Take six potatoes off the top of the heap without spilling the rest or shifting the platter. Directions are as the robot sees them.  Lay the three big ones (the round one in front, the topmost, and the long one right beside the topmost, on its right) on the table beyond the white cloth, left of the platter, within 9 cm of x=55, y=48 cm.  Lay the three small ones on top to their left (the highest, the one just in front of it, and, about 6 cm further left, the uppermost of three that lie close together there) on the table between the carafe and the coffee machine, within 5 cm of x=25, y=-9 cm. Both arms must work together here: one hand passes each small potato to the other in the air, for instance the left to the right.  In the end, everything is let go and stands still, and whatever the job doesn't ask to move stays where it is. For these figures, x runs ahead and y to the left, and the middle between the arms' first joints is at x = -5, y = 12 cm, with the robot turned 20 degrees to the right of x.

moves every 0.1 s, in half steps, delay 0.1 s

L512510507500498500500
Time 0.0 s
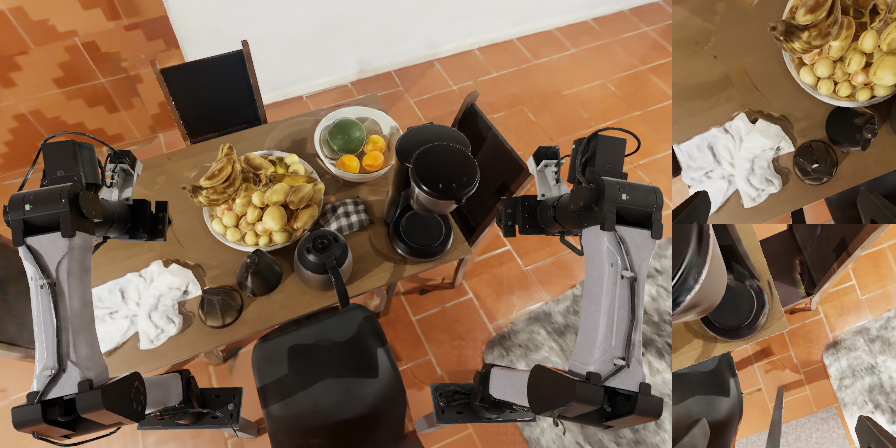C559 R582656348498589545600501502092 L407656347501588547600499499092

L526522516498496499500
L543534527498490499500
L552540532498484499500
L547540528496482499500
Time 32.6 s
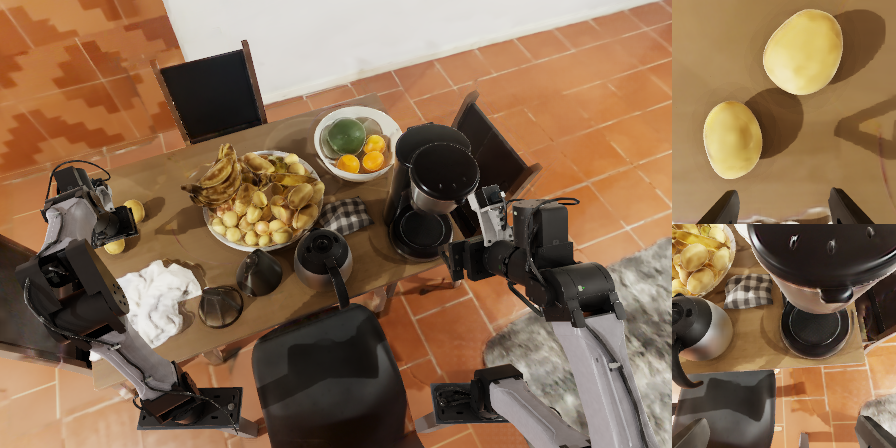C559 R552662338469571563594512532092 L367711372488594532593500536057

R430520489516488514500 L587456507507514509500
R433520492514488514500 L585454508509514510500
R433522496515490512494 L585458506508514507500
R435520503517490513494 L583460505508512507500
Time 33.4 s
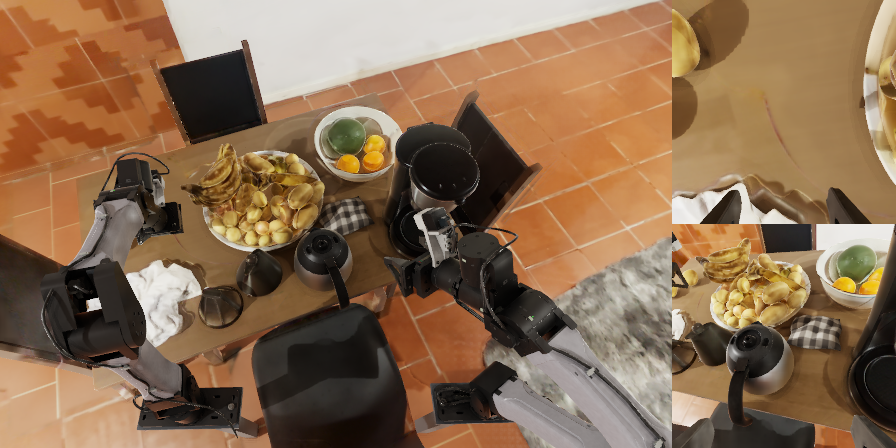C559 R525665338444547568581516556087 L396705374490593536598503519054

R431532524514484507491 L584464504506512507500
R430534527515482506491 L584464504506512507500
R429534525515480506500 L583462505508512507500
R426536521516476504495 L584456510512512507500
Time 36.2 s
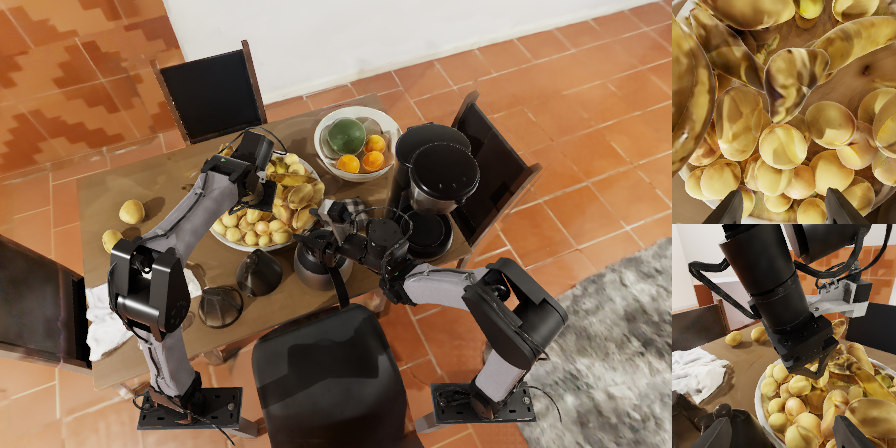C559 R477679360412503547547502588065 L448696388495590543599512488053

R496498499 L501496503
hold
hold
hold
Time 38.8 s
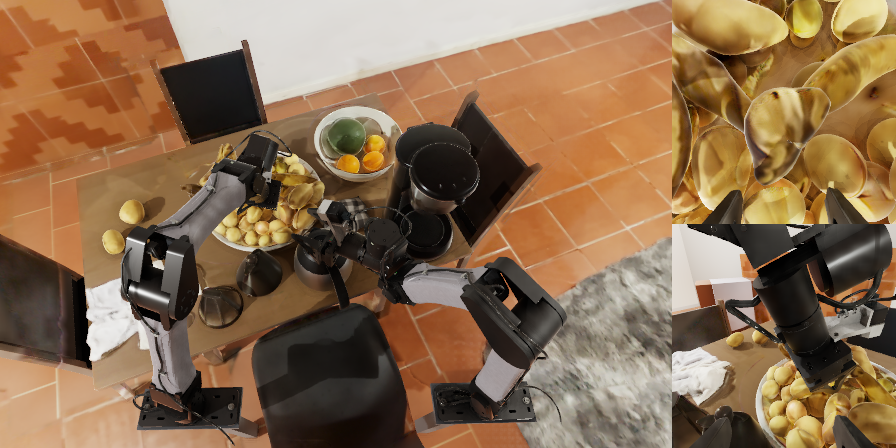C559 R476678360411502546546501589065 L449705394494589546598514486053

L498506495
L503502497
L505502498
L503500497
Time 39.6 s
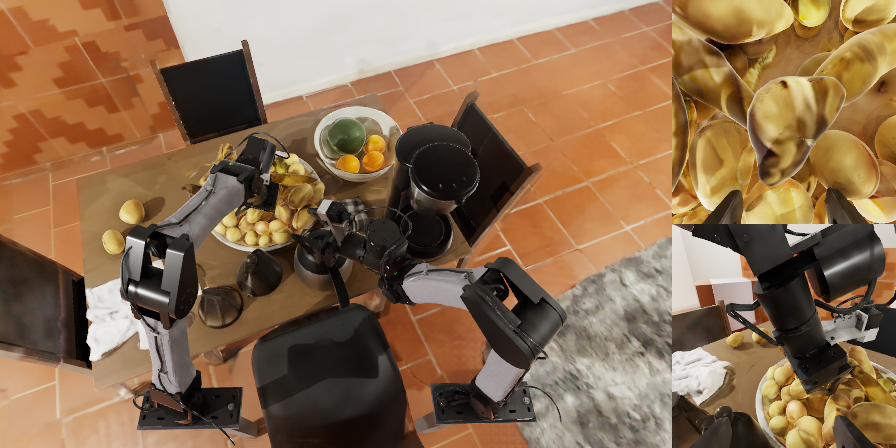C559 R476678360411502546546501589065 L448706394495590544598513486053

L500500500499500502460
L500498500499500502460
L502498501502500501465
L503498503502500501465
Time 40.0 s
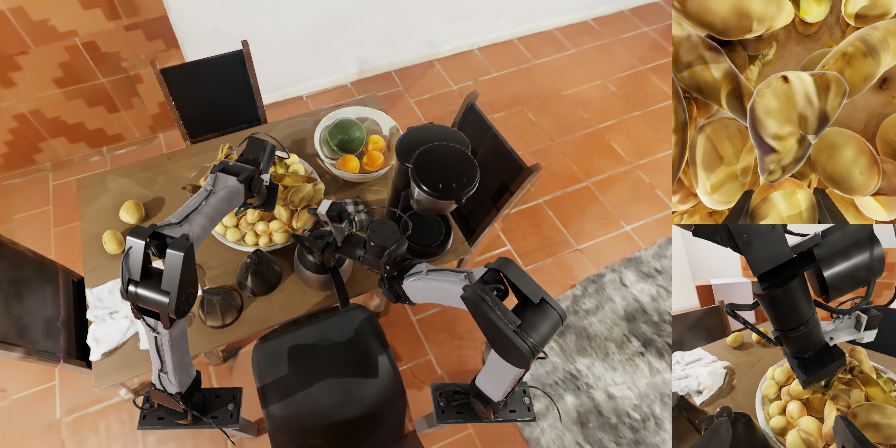C559 R476678360411502546546501589065 L448707393494590543598513486036

L503498503502500501465
L500486504
L500474504
L502452501
L506428502
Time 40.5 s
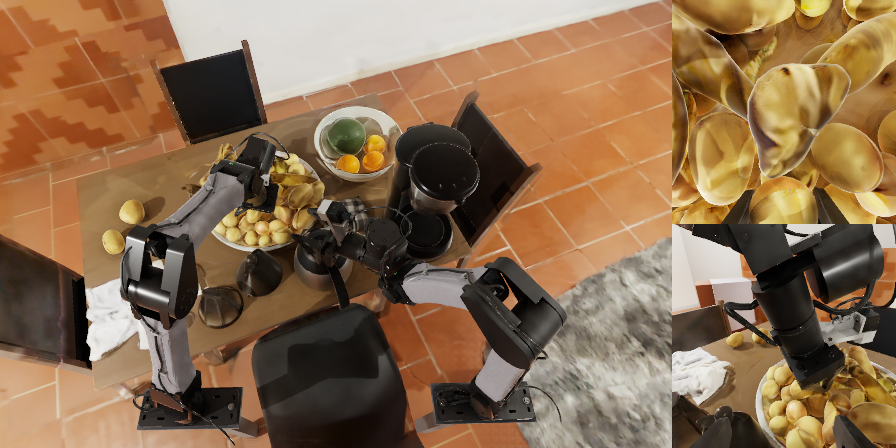C559 R476678360411502546546501589065 L447706392494591541598513486036

L515416495504504489490
L525412486501508479490
L536416471497514469490
L547410464496518460490
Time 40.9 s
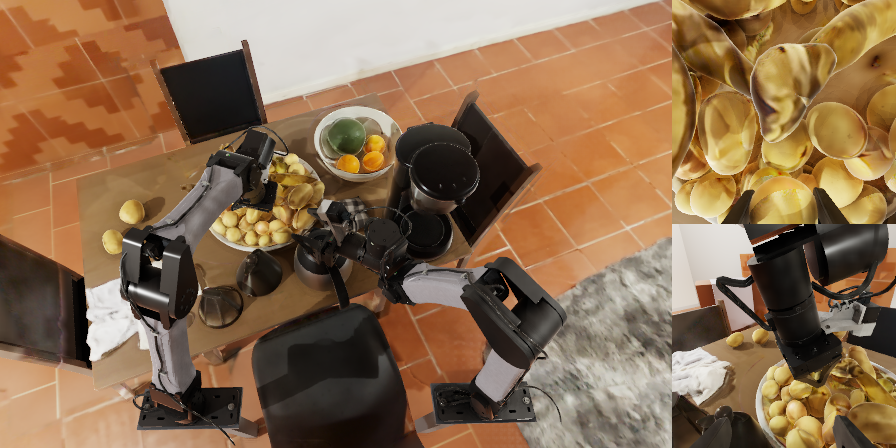C559 R476678360411502546546501589065 L448702388496594534598510483036

L553406462497520456490
L553406460496522454490
L552408458494522453490
L553410456494524453490
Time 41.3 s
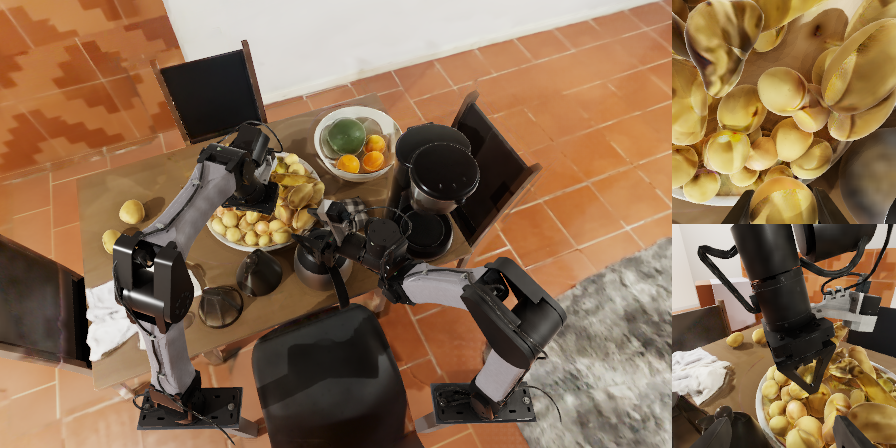C559 R476678360411502546546501589065 L455696379518596521596488475036

L553410456495524451490
L551412459498522454490
L541418470502518460490
L537422475504514465490
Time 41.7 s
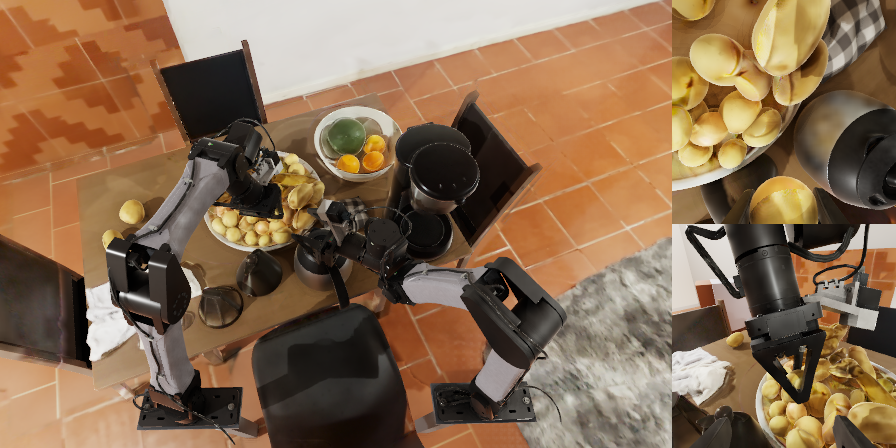C559 R476678360411502546546501589065 L461692372535593509590469470036

L530426477505512470490
L527428480506512472490
L521430482507510475490
L518432487510508478490
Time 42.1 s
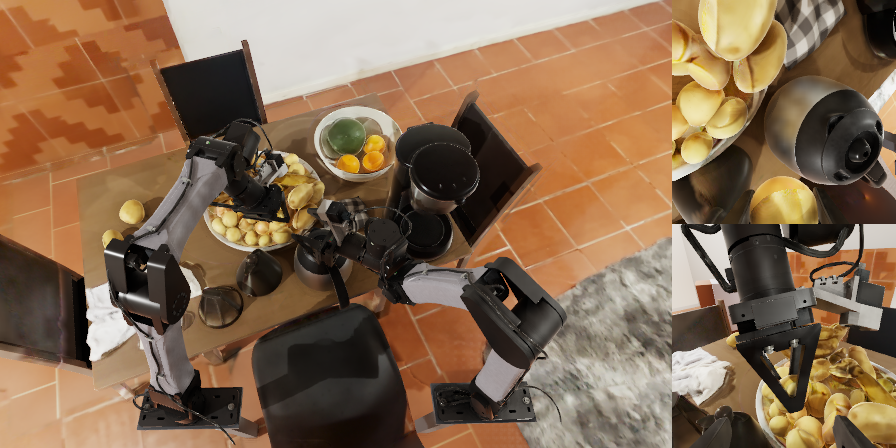C559 R476678360411502546546501589065 L465689368545589502584458467036

L518434487510508480490
L516434487510508480490
L515434488510508480490
L514438490511506483490
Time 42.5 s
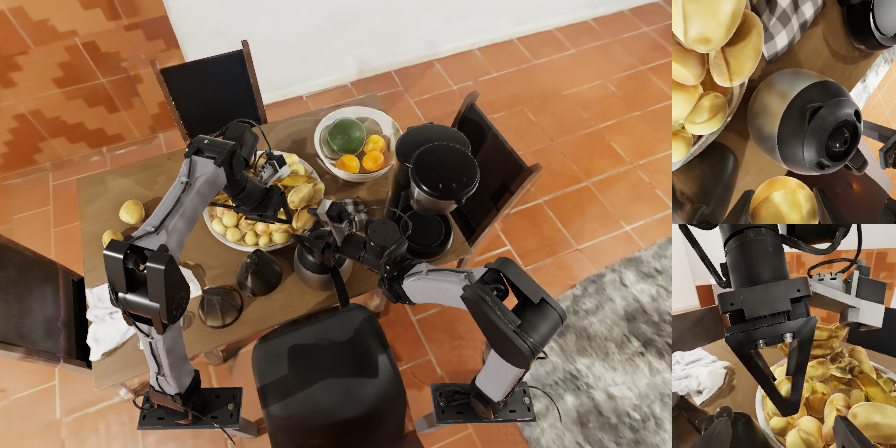C559 R476678360411502546546501589065 L467687366551586497581452466036

L510442495512504485490
L507446498513502488490
L504448500512502490490
L504448500512502490490
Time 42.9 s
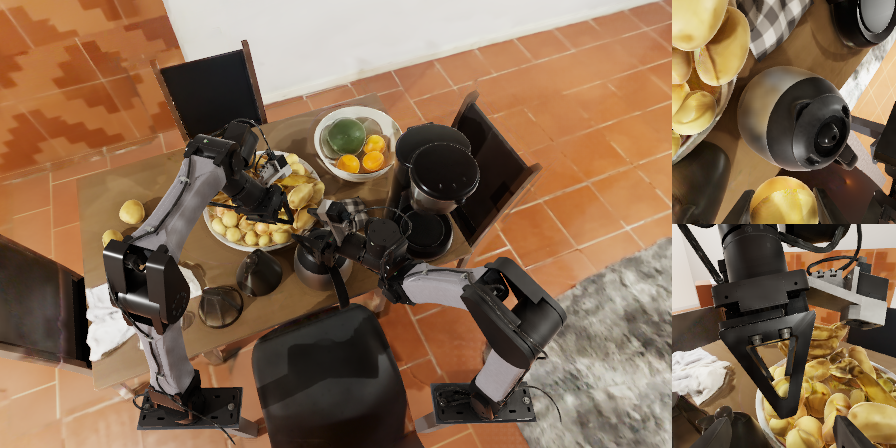C559 R476678360411502546546501589065 L468686365553584496579449466036

L502448501514502490490
L502450501514502490490
L502456501512502492490
L503470499508502495490
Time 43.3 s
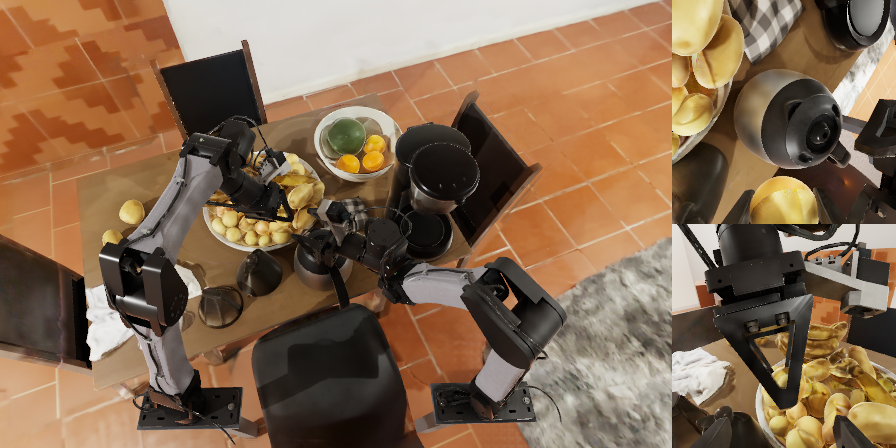C559 R476678360411502546546501589065 L468682365556583498577448464036

L503490499
hold
L500506500
L500504500
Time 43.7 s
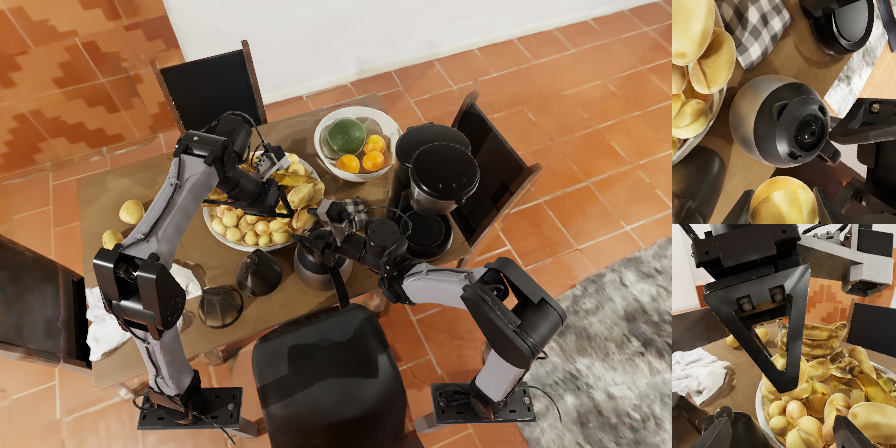C559 R476678360411502546546501589065 L468679365557582501576447462036

L500504500
L500504500
L500504500
L500504500
L500504500
L500504500
L500504500
R486502510 L500504500
R472502517 L500504500
R475504514 L500504500
R476506512498500499495 L500504500
R477506515498500499495 L500504500
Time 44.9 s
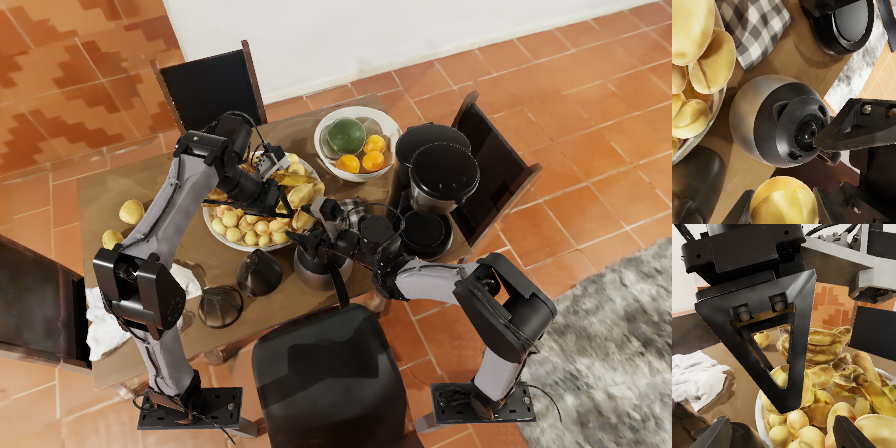C559 R473678362411501545545501589064 L468679365557582501576447462036

R477506517 L500504500
R485510512 L500504500
R488510510
R486510510
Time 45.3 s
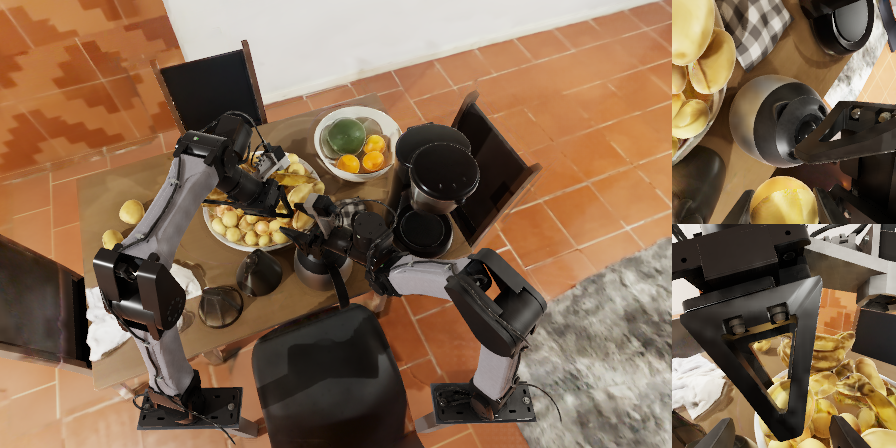C559 R469678363410500544544500590060 L468679365557582501576447462036

R485510512
R487512512
R489510511
R489510511
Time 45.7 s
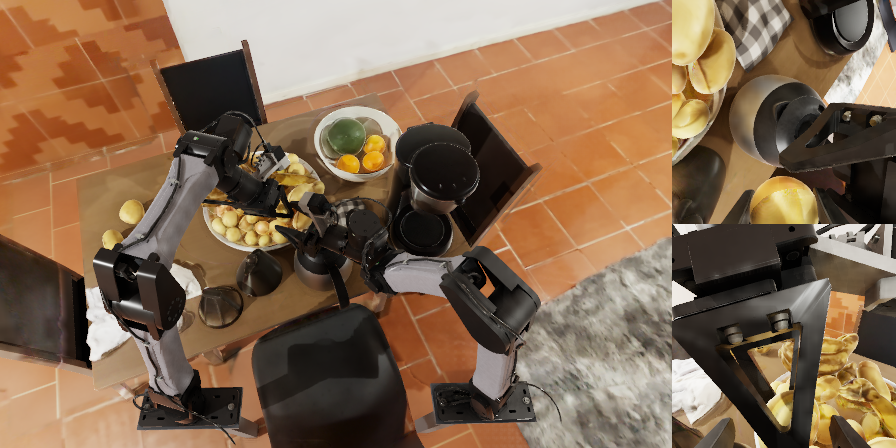C559 R467678365410500544544500590060 L468679365557582501576447462036

R493510508
R497510507
R500512506497504497500
R500510506
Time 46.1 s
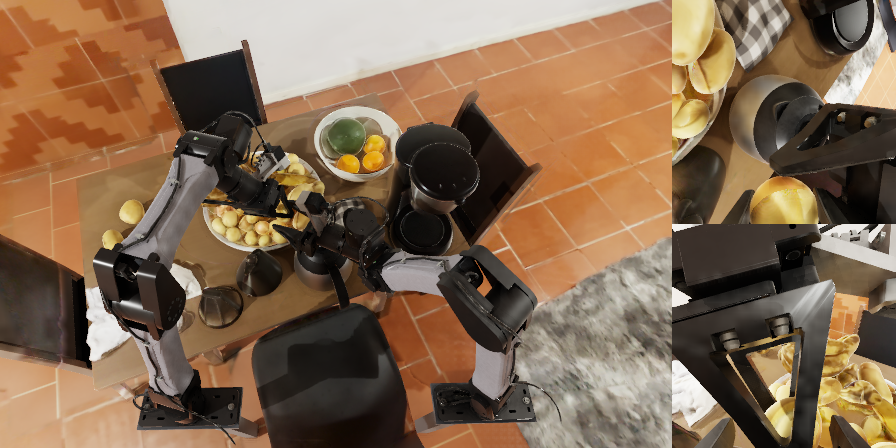C559 R466678365410500544544500590060 L468679365557582501576447462036

R500510506
R500510504
R500508504
R501506503
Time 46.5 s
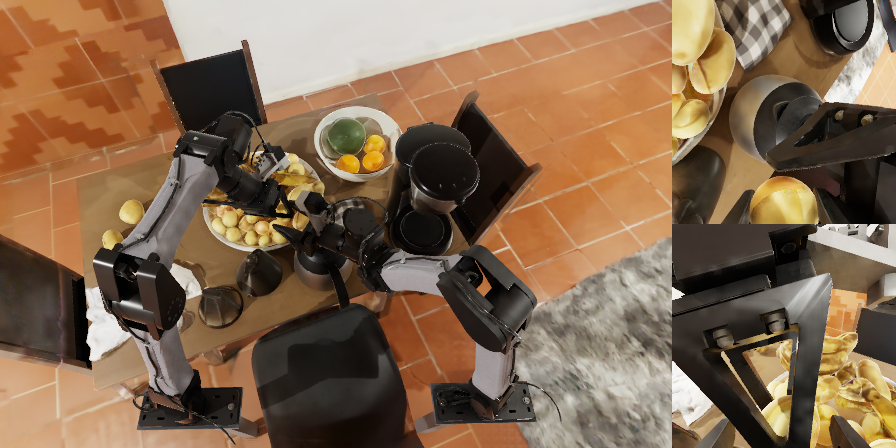C559 R466678365411501545545501589060 L468679365557582501576447462036

R501504503
hold
hold
R500500500500500500460
